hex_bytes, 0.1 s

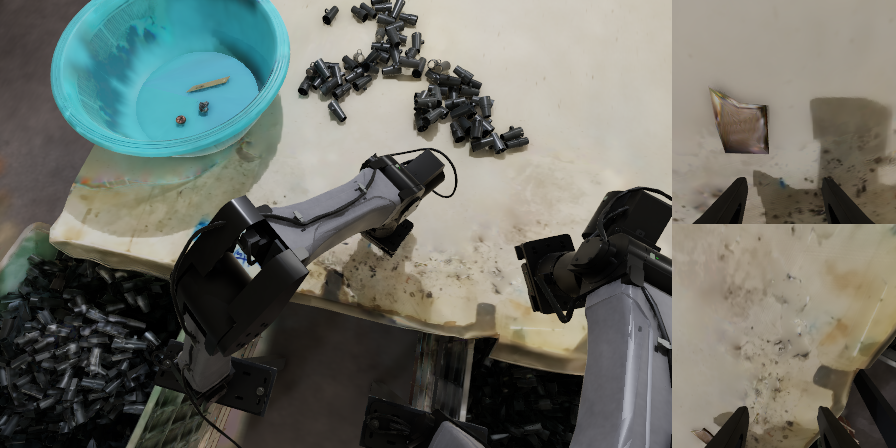R 317 573 114, 14 97 20, 21 17 -96, 50. L 80 674 210, 3 100 3, 79 0 -61, 55. Camera 700, 0 94 33, 100 0 0

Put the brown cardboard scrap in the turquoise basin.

80080080080080080071E83D7DE80380080080065D
